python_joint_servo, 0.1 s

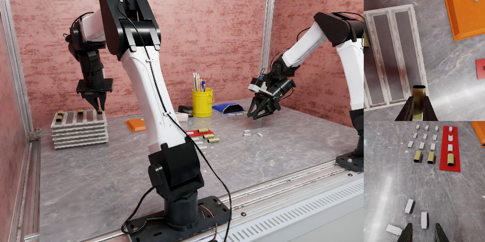R joints -1 115 72 -49 -56 -92, 346 -168 65, -1 82 -57, 100 1 -1, 29. L joints 12 120 108 -60 11 28, 477 361 129, 33 -13 -93, -32 -95 2, 15. Camera -370 485 360, 85 -42 -32, -44 -90 0
right.servo_j([-0.014, 2.013, 1.251, -0.847, -0.985, -1.607])
right.gripper.move(0.029)
left.servo_j([0.210, 2.102, 1.891, -1.041, 0.192, 0.483])
left.gripper.move(0.015)

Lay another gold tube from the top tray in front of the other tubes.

right.servo_j([-0.014, 2.013, 1.251, -0.847, -0.985, -1.606])
left.servo_j([0.146, 1.985, 1.699, -0.925, 0.246, 0.593])
left.gripper.move(0.009)
